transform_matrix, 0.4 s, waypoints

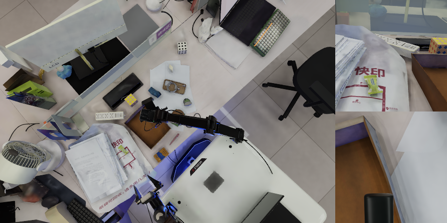R 472 -46 91, 33 -5 -94, -33 -94 -6, 17. L 241 264 171, 98 -18 -5, -18 -98 6, 88. Camera 307 0 1279, 9 -10 -99, -73 -69 0
right matrix: 0.887 -0.328 0.326 0.472 -0.328 -0.943 -0.054 -0.046 0.325 -0.059 -0.944 0.091; gripper: 0.017
left matrix: 0.061 -0.179 0.982 0.241 0.048 -0.982 -0.182 0.264 0.997 0.058 -0.052 0.171; gripper: 0.088

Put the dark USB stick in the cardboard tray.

right matrix: 0.915 -0.036 0.401 0.488 -0.055 -0.998 0.035 0.000 0.399 -0.054 -0.915 0.065; gripper: 0.009
left matrix: 0.061 -0.179 0.982 0.241 0.048 -0.982 -0.182 0.264 0.997 0.058 -0.051 0.171
